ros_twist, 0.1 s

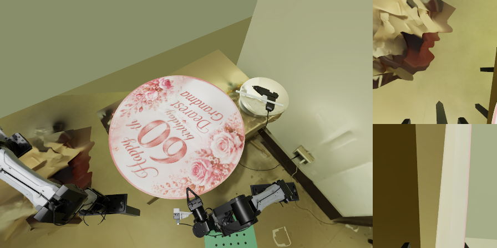R 39 3 238, 93 37 -2, 0 5 100, 40. L 176 603 563, 37 31 -88, 64 -76 0, 40. Camera -111 19 1245, 45 -3 -89, -7 -100 -1

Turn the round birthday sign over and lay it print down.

right_twist: {linear: {x: 0.047, y: -0.003, z: 0.001}, angular: {x: -0.01, y: -0.01, z: -0.11}}
right_gripper: {position: 0.032}
left_twist: {linear: {x: 0.000, y: 0.000, z: 0.000}, angular: {x: 0.00, y: 0.00, z: 0.00}}
left_gripper: {position: 0.040}
